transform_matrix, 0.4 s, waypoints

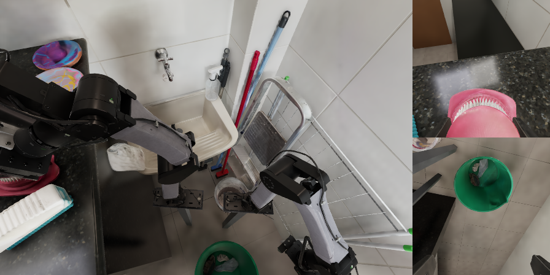R -202 -279 267, -8 11 -99, -79 -61 -1, 92. L -60 413 727, -19 86 -47, 97 22 1, 58. Camera -182 39 1055, 51 1 -86, 6 -100 2
right matrix: 0.607 -0.791 -0.077 -0.202 -0.783 -0.612 0.111 -0.279 -0.135 -0.007 -0.991 0.267; gripper: 0.092
left matrix: -0.111 0.975 -0.194 -0.060 0.454 0.223 0.863 0.413 0.884 0.008 -0.467 0.727; gripper: 0.058

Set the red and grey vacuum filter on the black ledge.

right matrix: 0.607 -0.791 -0.080 -0.202 -0.783 -0.612 0.112 -0.279 -0.137 -0.006 -0.991 0.267
left matrix: -0.126 0.968 -0.219 -0.063 0.466 0.252 0.848 0.401 0.876 0.005 -0.483 0.725; gripper: 0.053
